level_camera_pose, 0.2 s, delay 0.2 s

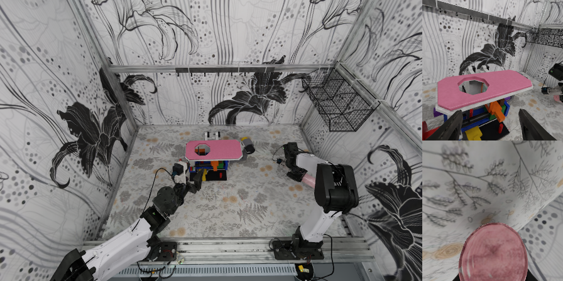R 472 846 465, 57 82 11, 57 -49 66, 40. L -73 646 388, 47 -2 88, 87 -14 -47, 64. Camera 895, 0 77 64, 100 1 0
R618712366557582511557451566040 L482662347547498588587486453064

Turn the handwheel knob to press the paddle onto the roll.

R613695372550584521559449562000 L478665350545506589585465460065
